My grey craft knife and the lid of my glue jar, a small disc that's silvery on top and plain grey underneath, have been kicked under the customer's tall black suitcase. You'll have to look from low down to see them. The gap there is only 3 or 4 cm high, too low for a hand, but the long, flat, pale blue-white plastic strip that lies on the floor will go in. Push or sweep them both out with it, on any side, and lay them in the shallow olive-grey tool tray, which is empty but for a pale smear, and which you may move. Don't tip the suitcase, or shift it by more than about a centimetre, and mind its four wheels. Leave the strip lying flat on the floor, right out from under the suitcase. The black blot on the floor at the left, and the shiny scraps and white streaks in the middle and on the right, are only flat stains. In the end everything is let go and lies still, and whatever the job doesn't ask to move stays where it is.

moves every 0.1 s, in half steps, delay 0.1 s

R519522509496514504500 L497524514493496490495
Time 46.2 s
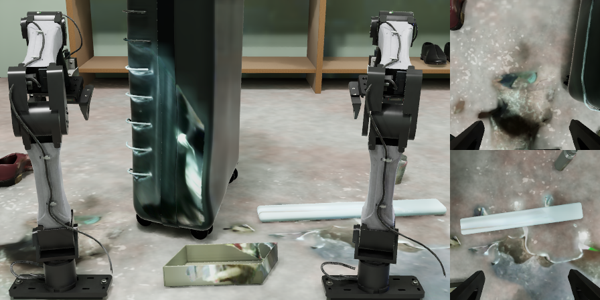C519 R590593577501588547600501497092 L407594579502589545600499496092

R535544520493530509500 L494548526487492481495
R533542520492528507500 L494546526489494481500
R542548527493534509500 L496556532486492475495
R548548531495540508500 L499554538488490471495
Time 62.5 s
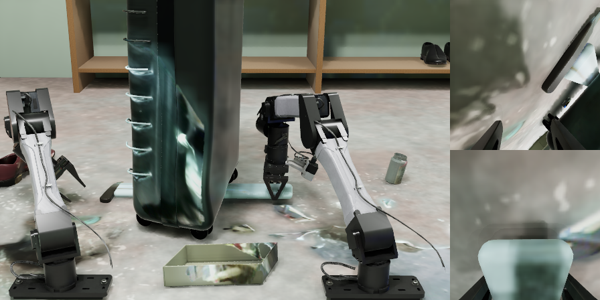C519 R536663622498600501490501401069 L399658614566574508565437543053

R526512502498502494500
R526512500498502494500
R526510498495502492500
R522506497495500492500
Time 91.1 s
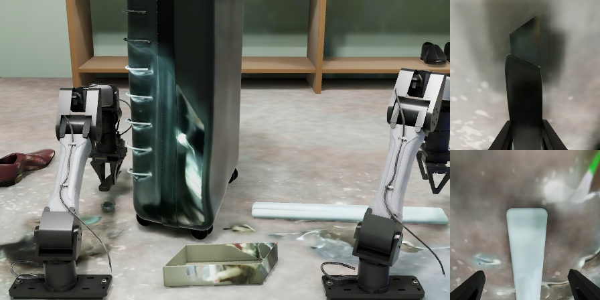C519 R633644591499600500491500400092 L419655628501600499599499485030

L498508498
L498508500
L498508500
L498508502
L498508502
L498508502
L498508502
L498508502
L498508502
L500508502
L500508502
L500508502
L492498474500510500490
L482490447500522500490
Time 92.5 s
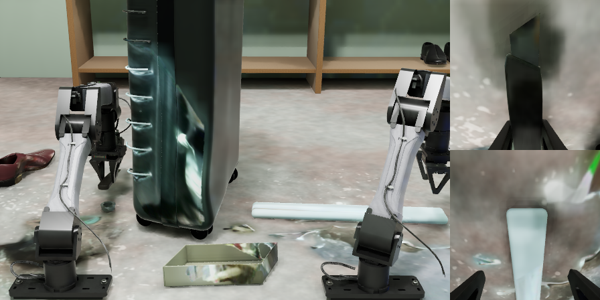C519 R633644591499600500491500400092 L418655627501600498599499484030

L475480426500530500490
L471450432510534499490
L472436444518536499490
L476440439518538499490
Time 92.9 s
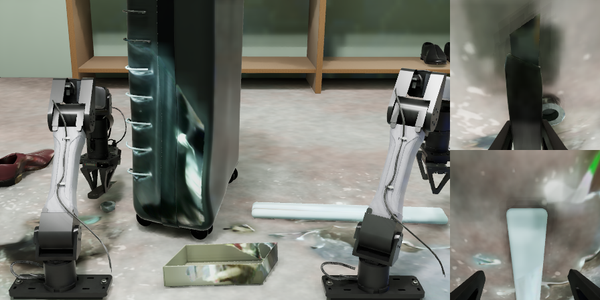C519 R633644591499600500491500400092 L414656614501600491596497472030

L483460455514530499490
L482474447510530499490
L480480441510532499490
L477478421508536499490
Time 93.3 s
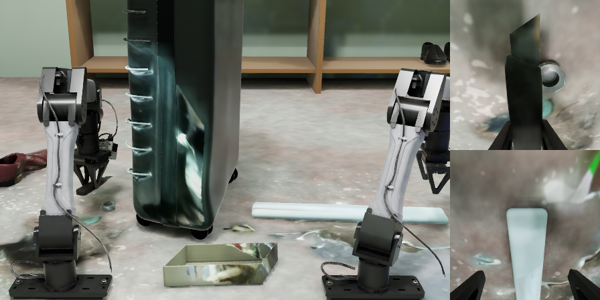C519 R633644591499600500491500400092 L411650604501600495591497458030

L482474445510528501490
L484472447512530501490
L486478441510534501490
L481482419506536500490
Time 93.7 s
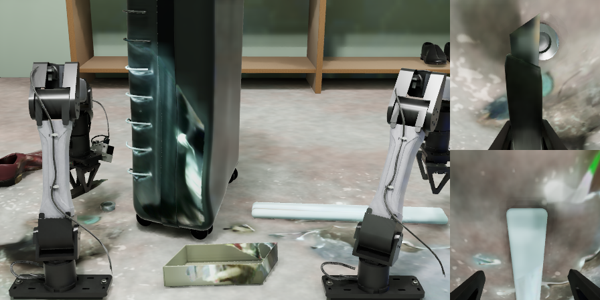C519 R633644591499600500491500400092 L408648594501600496584497446030

L484482439506528500490
L484484439506530502490
L487492431506534502490
L486498409504538500490
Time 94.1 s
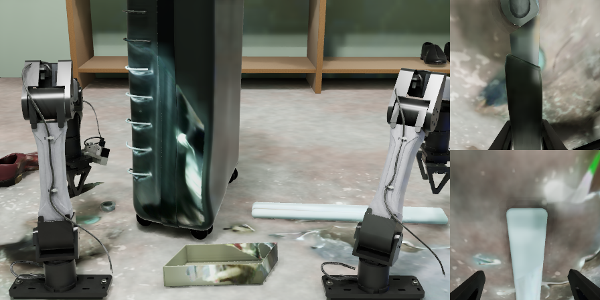C519 R633644591499600500491500400092 L405646583501600497576497435030

L488496435504528502490
L492494438506532502490
L495500430504536502490
L496502412502538500490
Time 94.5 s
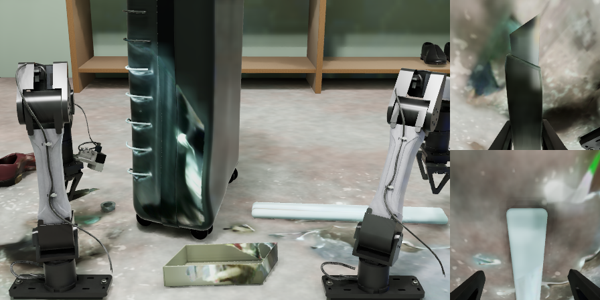C519 R633644591499600500491500400092 L403645572501600498565498424030

L500498408502542500490
L508498407500548500490
L513504419498540500490
L525506420494544500490
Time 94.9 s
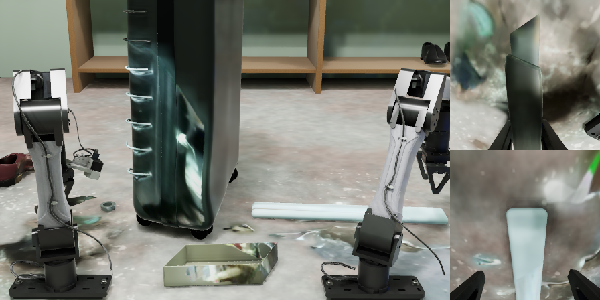C519 R633644591499600500491500400092 L402644560500600501550501413030

L535508419494548500490
L557508426492550499490
L576506437492552499490
L589508454492544499490
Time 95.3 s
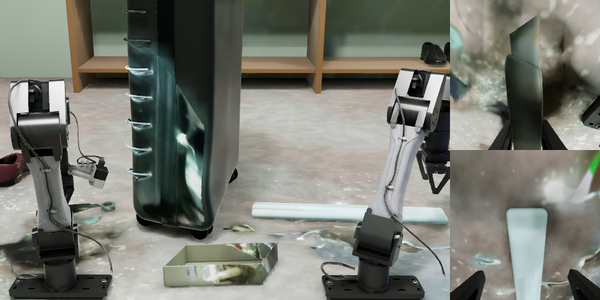C519 R633644591499600500491500400092 L407643552500600502529503404030

L592512460490532499490
L568512463490516501490
L566510462492504501490
L567510459492498501490
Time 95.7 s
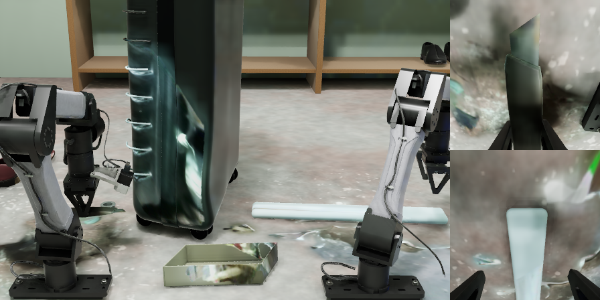C519 R633644591499600500491500400092 L422643550500600502505502400030

L559510460492498501490
L561510458494492502490
L563510458494486502490
L561510458494488502490
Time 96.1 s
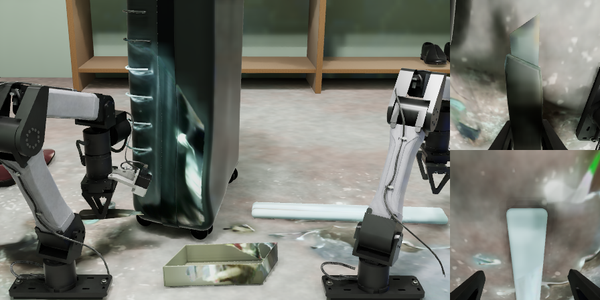C519 R633644591499600500491500400092 L433643547501600502500502400030

L561510460494484502490
L566506464494478502490
L572504467498480500490
L578498473500478498490
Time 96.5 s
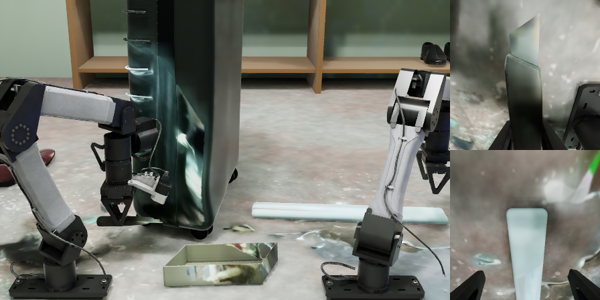C519 R633644591499600500491500400092 L444644540498600498500498400030

L582498474502474496490
L591498476504474496490
L571498483504476496490
L571500483504474494490
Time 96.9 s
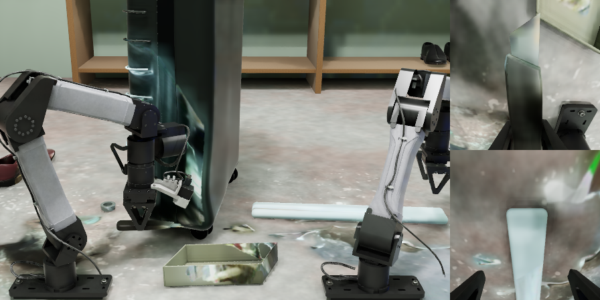C519 R633644591499600500491500400092 L456644536496600498504498400030

L575500483504474494490
L591502476502474494490
L575502481502480494490
L575502483504476494490
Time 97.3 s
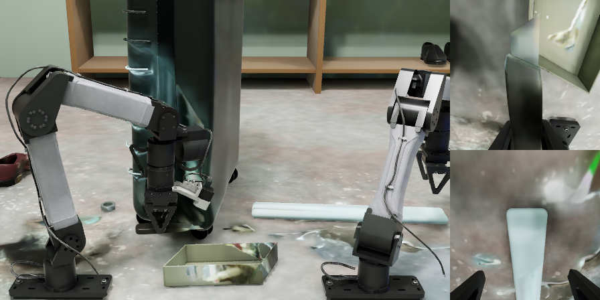C519 R633644591499600500491500400092 L467645533496600498512499401030

L579502479502476494490
L592502474502476494490
L575502479502480494490
L573502479502478494490
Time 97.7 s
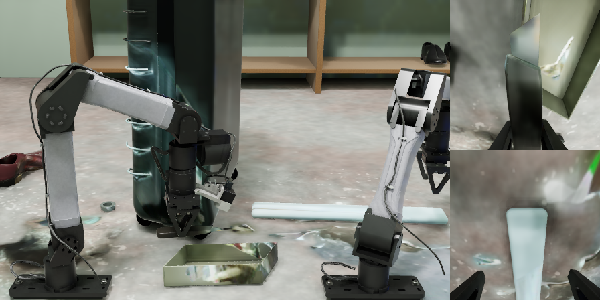C519 R633644591499600500491500400092 L479645530496600499519500402030

L575502477500478496490
L590504474500478496490
L567506475500482496490
L549518479500484498490
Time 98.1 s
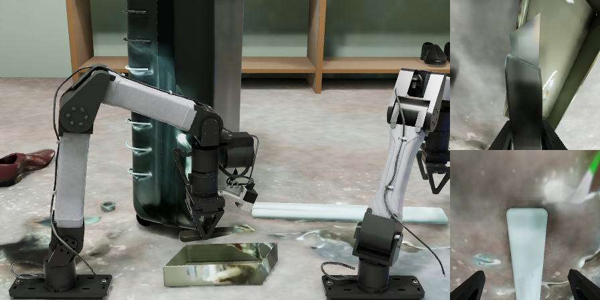C519 R633644591499600500491500400092 L491646528498600500527500404030

L537530481500486498490
L535550486500488498490
L529558488500492496490
L521550491500494494490
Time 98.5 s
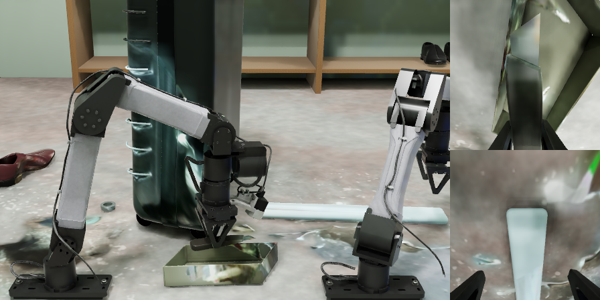C519 R633644591499600500491500400092 L496650526497600499531500405030

L516548493
L513546491
L513544491
L509540491
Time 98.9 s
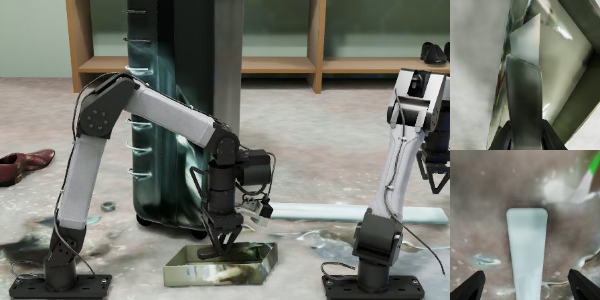C519 R633644591499600500491500400092 L499655527499600500532500405030

L505536490
L501530490
L501532490
L501534490
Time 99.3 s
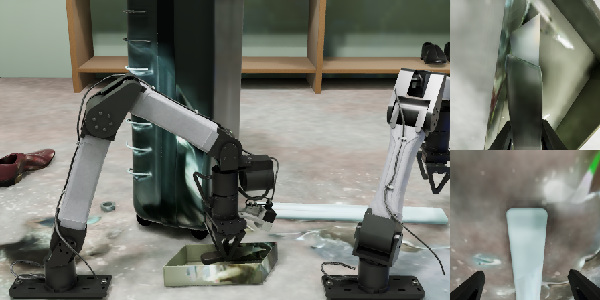C519 R633644591499600500491500400092 L501658527500600500532500405030

L501536490
L499530490
L495524490
L493520488
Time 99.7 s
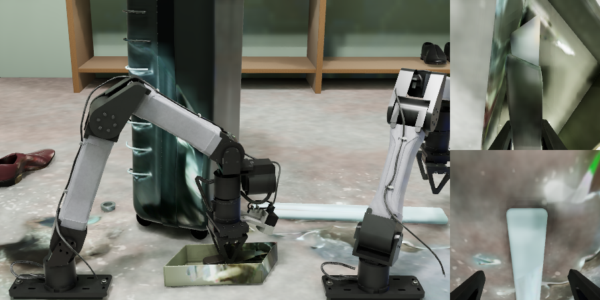C519 R633644591499600500491500400092 L502660527500600499532499405030

L493520488
L493520488
L493520488
L493516490
L497510492
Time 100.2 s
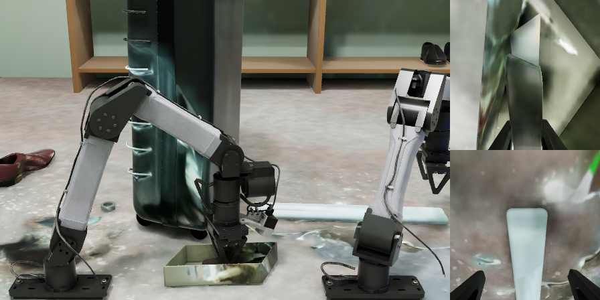C519 R633644591499600500491500400092 L501662527499600499533499406030

L500504496
hold
hold
hold
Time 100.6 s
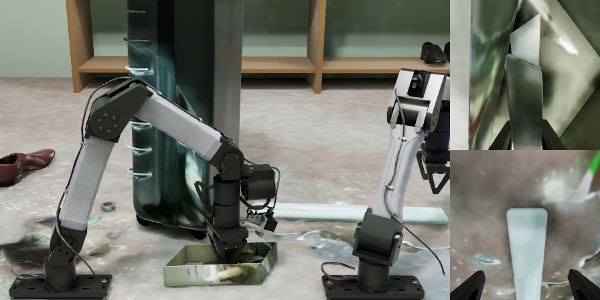C519 R633644591499600500491500400092 L501663526499600499534499406030

hold
L498500500500500502514
L498500500500500502510
L498500500500500500507
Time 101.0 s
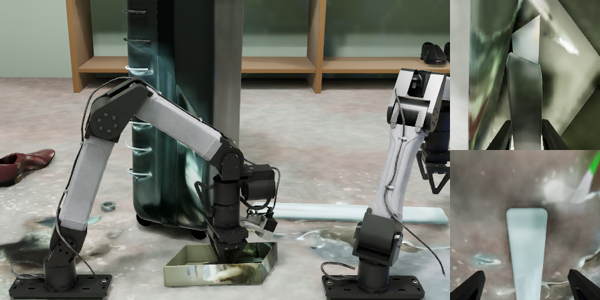C519 R633644591499600500491500400092 L501663526499600499534499406037

hold
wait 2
L498476500
L498452500
L484434499
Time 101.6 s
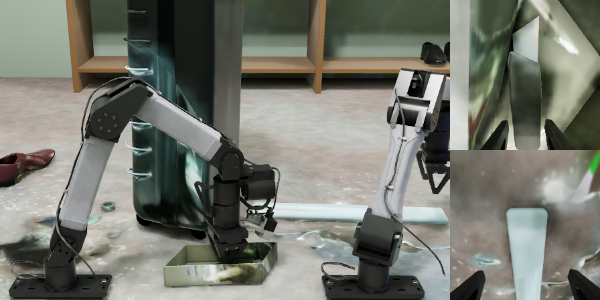C519 R633644591499600500491500400092 L501663526499600499534500406040

L476418500
L456416505501506492500
L443422512503510488500
L427436517505514486500
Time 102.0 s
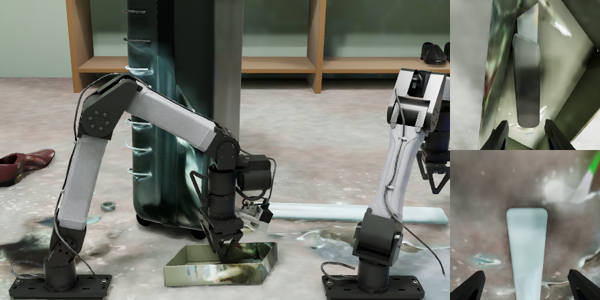C519 R633644591499600500491500400092 L498655525500600499533499406040

L417450522505516488500
L416460526507518487500
L418464528509522483500
L418466530511524481500
